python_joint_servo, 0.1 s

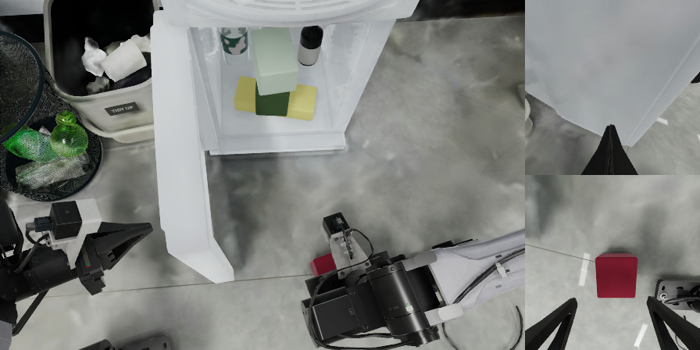R joints 91 73 52 -66 14 88, 33 -111 101, 23 2 -97, 5 -100 -1, 92. L joints 5 55 44 -58 76 62, 174 166 239, 17 -96 -24, -97 -21 13, 0. Camera 24 34 745, 34 -10 -94, -28 -96 0
right.servo_j([1.583, 1.279, 0.900, -1.160, 0.250, 1.533])
right.gripper.move(0.092)
left.servo_j([0.087, 0.953, 0.760, -1.020, 1.328, 1.087])
left.gripper.move(0.000)

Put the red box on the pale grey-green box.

right.servo_j([1.579, 1.282, 0.882, -1.149, 0.260, 1.532])
